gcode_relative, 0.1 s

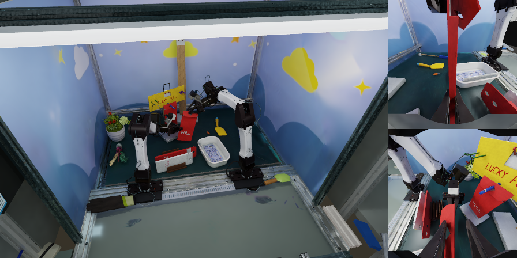R 339 -7 289, -2 89 -46, 100 2 -1, 38. L 330 54 162, -2 -99 -11, -100 2 2, 9. Camera -795 143 1051, 77 -12 -62, -15 -99 0

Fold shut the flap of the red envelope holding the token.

T1 G91 G1 X2.2 Y-0.1 Z-1.6 A0.0 B0.0 C0.0 S37.2
T2 G91 G1 X0.0 Y0.0 Z0.0 A0.0 B0.0 C0.0 S0.0
